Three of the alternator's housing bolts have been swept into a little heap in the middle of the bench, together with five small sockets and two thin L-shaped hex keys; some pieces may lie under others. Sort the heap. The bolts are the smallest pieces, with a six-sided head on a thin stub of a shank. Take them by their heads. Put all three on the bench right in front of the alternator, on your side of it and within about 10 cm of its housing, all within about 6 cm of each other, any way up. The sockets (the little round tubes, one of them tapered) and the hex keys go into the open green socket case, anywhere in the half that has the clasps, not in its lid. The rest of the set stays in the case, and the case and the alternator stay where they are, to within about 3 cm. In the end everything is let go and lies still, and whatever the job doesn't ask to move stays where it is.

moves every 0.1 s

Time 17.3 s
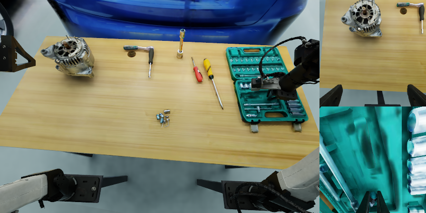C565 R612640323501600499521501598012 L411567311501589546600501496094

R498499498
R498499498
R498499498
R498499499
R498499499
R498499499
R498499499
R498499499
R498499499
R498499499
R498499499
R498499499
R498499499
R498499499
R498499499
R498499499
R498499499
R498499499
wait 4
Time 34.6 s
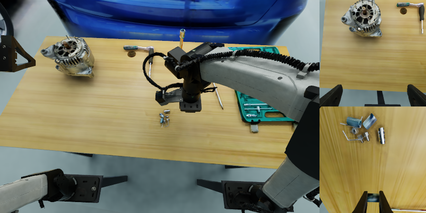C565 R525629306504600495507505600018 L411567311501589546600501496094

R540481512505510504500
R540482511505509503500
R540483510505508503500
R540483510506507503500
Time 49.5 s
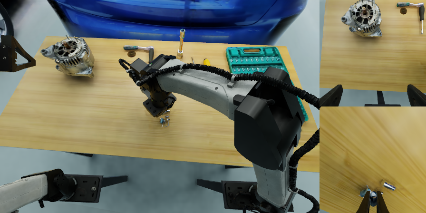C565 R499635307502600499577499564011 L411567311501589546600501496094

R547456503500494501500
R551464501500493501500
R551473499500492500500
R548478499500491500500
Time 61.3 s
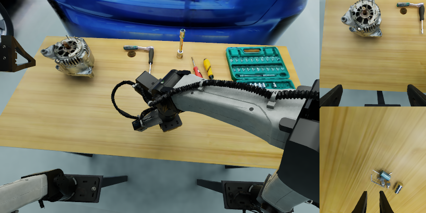C565 R502633294499600502464498593019 L411567311501589546600501496094

R501512498497500497500
R501512498497500497500
R501512498497500497500
R501511498498500497500
R501511498498500498500
R501511498498500498500
R501511499498500498500
R501511499498500498500
R501510499498500498500
R501510499498500498500
R501510499498500498500
R501510499498500498500
R501510499498500498500
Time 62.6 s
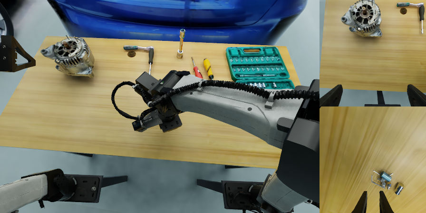C565 R502634294499600502464498593019 L411567311501589546600501496094

R501510499498500498500
R501508499
R500503500
hold
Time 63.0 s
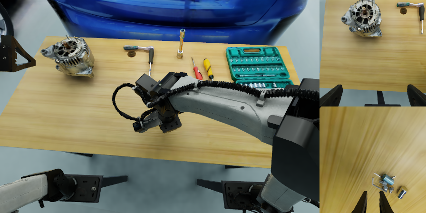C565 R503636294501600500464500593019 L411567311501589546600501496094

hold
R500504499499500500495
R500507498499500499495
R500509497499501499495
R500511496
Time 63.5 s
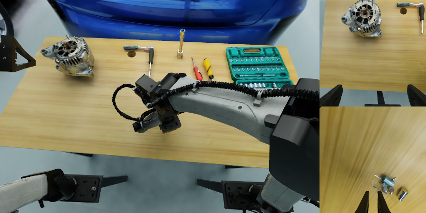C565 R503637293501600500465500594013 L411567311501589546600501496094

R500508496
R500505497
R500503498
R500502499
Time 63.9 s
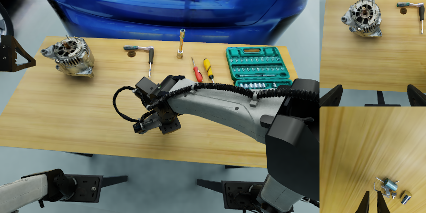C565 R503639293501600500465501594012 L411567311501589546600501496094

R500502499
hold
R500502499
hold
R500502499
R500502499
R500502498
R500501498
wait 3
R501504499
R501507499
R501509499
R500510499
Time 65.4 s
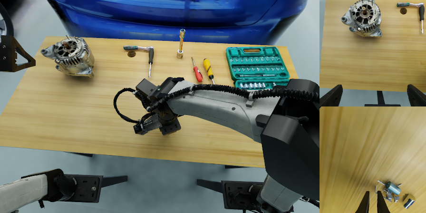C565 R503641292502600499465501594012 L411567311501589546600501496094

R499509500
R499509500
R499506501
R499504500
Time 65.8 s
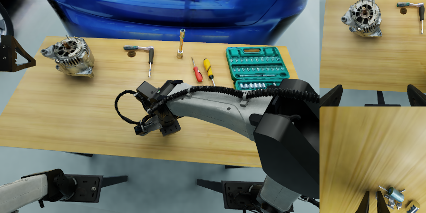C565 R503643292502600499465501594012 L411567311501589546600501496094

R499502501
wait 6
R499501500500499501495
R500501500500499501495
R500501499499499500495
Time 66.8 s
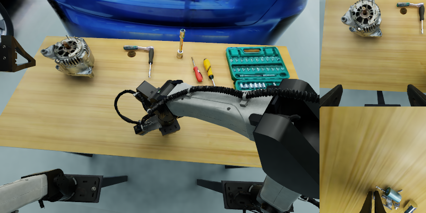C565 R503643293501600501465500594003 L411567311501589546600501496094

R501501498
R501501498
R501501498
R501501498
R501501498
R501501498
R501501498
R501501498
R501501498
R501501498
R501501498
R501501498
R502480498
R502459498
R510449500499501500500
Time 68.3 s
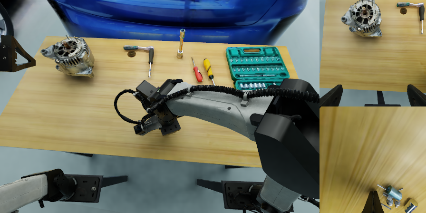C565 R503641293502600500465501594001 L411567311501589546600501496094

R518442503500502501500
R531446504500504501500
R540451507500504501500
R546462507500504501500
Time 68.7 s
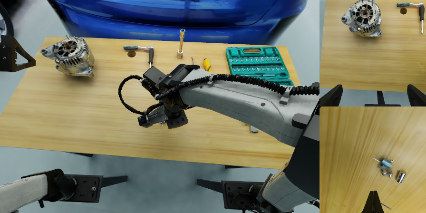C565 R509630296500600501471499596001 L411567311501589546600501496094

R549471503499503500500
R551479500498502499500
R549480501498501499500
R547481502499501500500
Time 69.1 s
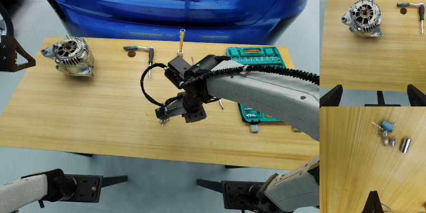C565 R524628300501600500477501597001 L411567311501589546600501496094

R547482502499501500500
R546482501499501501500
R546483502500501501500
R545483502500501501500
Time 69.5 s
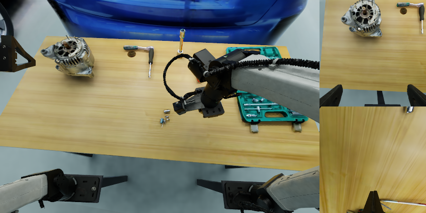C565 R538628303502600499483502599001 L411567311501589546600501496094

R544483502500501501500
R543484503501500501500
R544484502501500501500
R543484502501500501500
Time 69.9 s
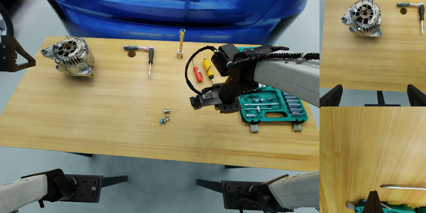C565 R552627306502600498489502599001 L411567311501589546600501496094

R543484503501500501500
R542484502501500501500
R542485502501500501500
R541484503501500501500
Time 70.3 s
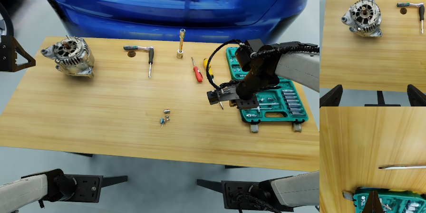C565 R566627309501600498495502600001 L411567311501589546600501496094

R541484504501500501500
R540484506501501501500
R540484509501501501500
R539485510500501501500
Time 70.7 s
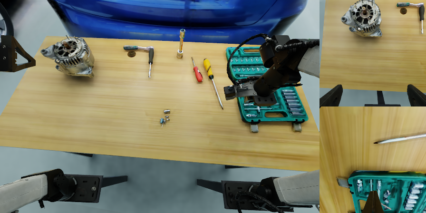C565 R580626312501600500501500600001 L411567311501589546600501496094

R539488508499501501500
R539489506498501501500
R539488505498502501500
R539489506498502501500
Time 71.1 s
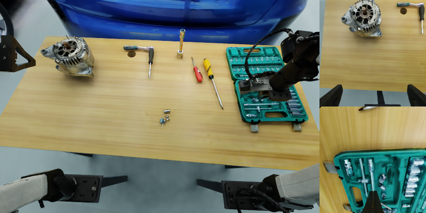C565 R594626316501600501507499600001 L411567311501589546600501496094

R539491505498502501500
R538495505498502501500
R538498504498502501500
R525495501
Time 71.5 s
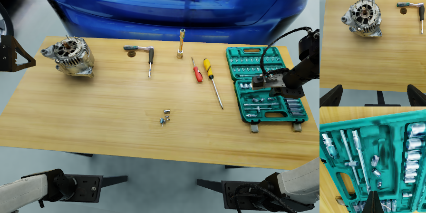C565 R607628319501600500513500599001 L411567311501589546600501496094

R518500500498500501500
R514504500499500501500
R514507503499501501500
R510507505501502501500
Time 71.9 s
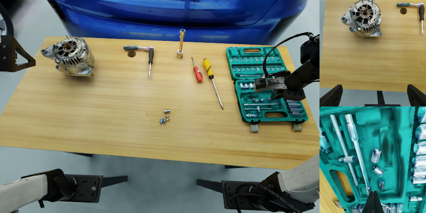C565 R610633318500600496515504599001 L411567311501589546600501496094

R506504507502502500500
R501501508503502499500
R498502505502503500500
R497504502501503500500
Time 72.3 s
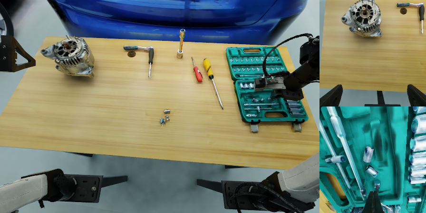C565 R612635321501600499517501599001 L411567311501589546600501496094

R495506500500503501500
R494506499499503501500
R494505500499503501500
R496502499
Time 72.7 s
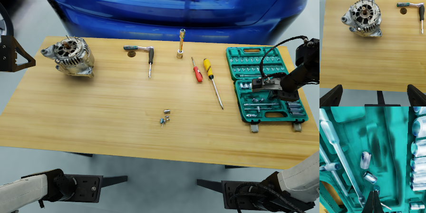C565 R611638321501600499519501598001 L411567311501589546600501496094

R497500499
R497498498
R497498497
R497498497
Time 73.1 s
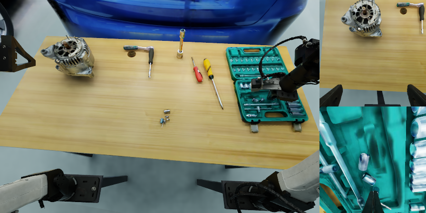C565 R610638321501600500520500598001 L411567311501589546600501496094

R497498497
R497498497
R497498497
R497498497
R497498497
R497498497
R497498497
R498498497
R498498497
R498498497
R498498497
R498498497
R498498496
R499498497
R499498497
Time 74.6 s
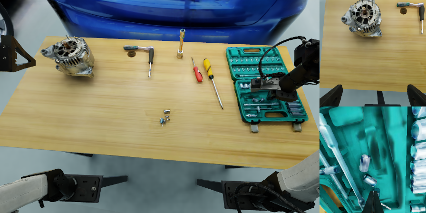C565 R610638321500600499520501598001 L411567311501589546600501496094

R499498498
R500498498
R500498498
R500498498
R500498499
R500498498500500500510
R500498499500500500510
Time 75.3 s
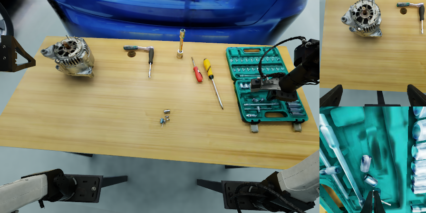C565 R610638321500600499520501598007 L411567311501589546600501496094

R500498499500500500506
R500498499
R500498499
R500498499
R499477499
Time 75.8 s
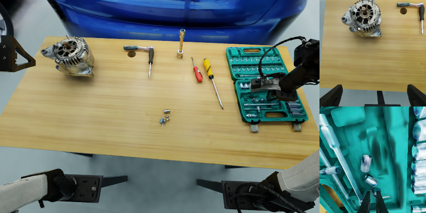C565 R610638320500600498520502598010 L411567311501589546600501496094

R498455499
R488447499
R480444502504500499500
R467454496504500499500
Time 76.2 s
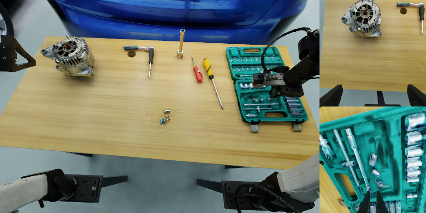C565 R605628319499600496519504598010 L411567311501589546600501496094

R462465494
R460476493
R459485490501502500500
R459491488
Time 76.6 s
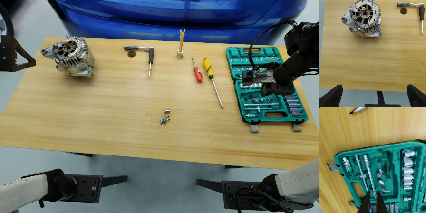C565 R591622318500600497517503598010 L411567311501589546600501496094

R459492490502502499500
R459492491503502499500
R460491494504503499500
R461491496505503499500
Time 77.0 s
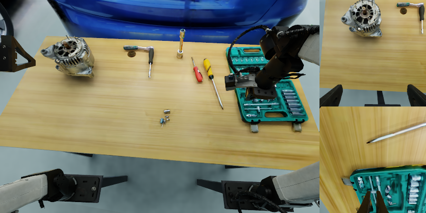C565 R577623313500600494515506599010 L411567311501589546600501496094

R462492496505504500500
R461493496505504500500
R460493497506504500500
R459493498506504500500
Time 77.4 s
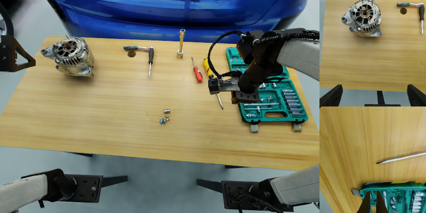C565 R563623310501600493515507599010 L411567311501589546600501496094

R459493499507504500500
R459493500507504501500
R459493500507504501500
R459494501507504502500
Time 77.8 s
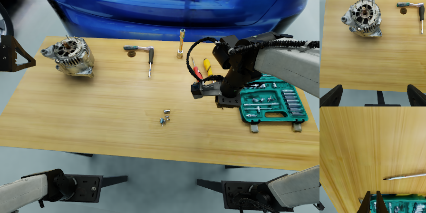C565 R549623306503600493514506599010 L411567311501589546600501496094

R458494502507504502500
R456494504507504502500
R454495506507505502500
R452495508506505503500
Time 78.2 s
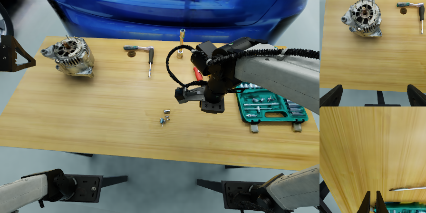C565 R536622302503600495514505599010 L411567311501589546600501496094

R453497508505505502500
R453498507505505502500
R453498504504505502500
R454499502504504502500
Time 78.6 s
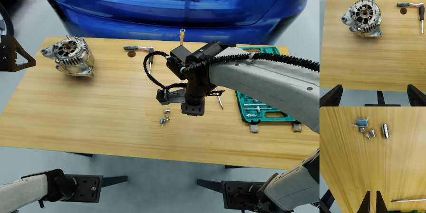C565 R522623301503600497515503599010 L411567311501589546600501496094

R454500502503504502500
R455502501503504502500
R455504501503504502500
R469503502502504501500
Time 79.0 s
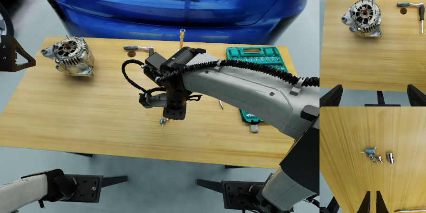C565 R508625299502600498516502599010 L411567311501589546600501496094

R473507503502504501500
R476510504502504501500
R475511505503503502500
R478508506503502502500
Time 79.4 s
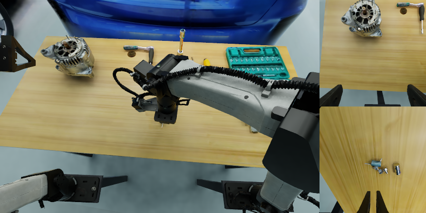C565 R503629296505600496518503598010 L411567311501589546600501496094

R483508509504503504500
R485508512505504504500
R486510512505504505500
R487513511504503504500
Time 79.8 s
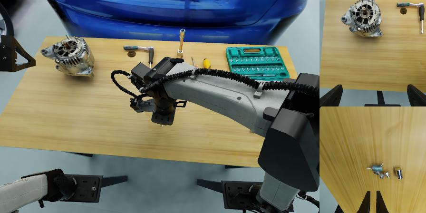C565 R502630297504600496521503598010 L411567311501589546600501496094

R488515509504503503500
R489516508503503503500
R490516507503502503500
R490516507503502503500
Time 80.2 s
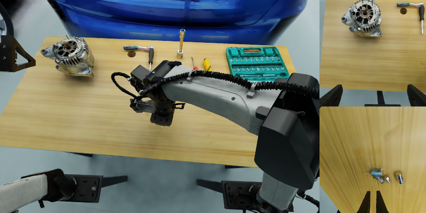C565 R501633297503600497523503597010 L411567311501589546600501496094

R491513507503502503500
R491510507503501503500
R491508507503501503500
R491507508503500503500
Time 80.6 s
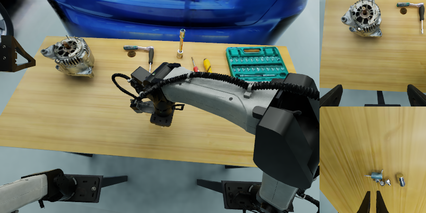C565 R501634297503600497524503597010 L411567311501589546600501496094

R492507507503500502500
R492507507503500502500
R492507507503500502500
R492507507503500502500
R492506508503500502500
R492506508503500503500
R493505507503500502500
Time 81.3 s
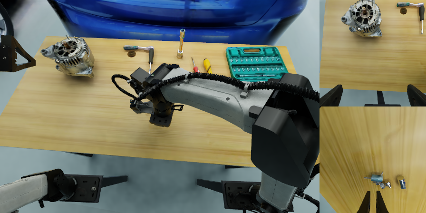C565 R500635297503600497524502597010 L411567311501589546600501496094

R494503507503500502500
R495503506503500502500
R495503506503500502500
R495503506503500502500
